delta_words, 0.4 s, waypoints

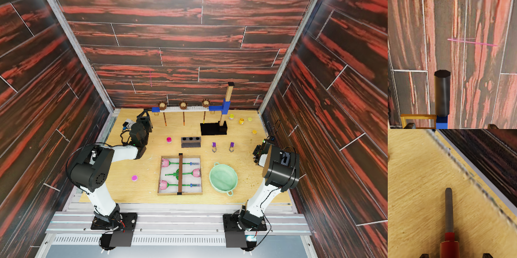R 461 832 504, 45 62 64, 82 0 -57, 40. L -257 643 616, -6 -1 100, 0 -100 -1, 54. Camera 859, 2 78 63, 100 -2 0

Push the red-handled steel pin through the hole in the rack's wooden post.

R left 1 down 22 away 3 tipaway 1 ccw 1 close 1 L right 0 tipaway 0 close 1
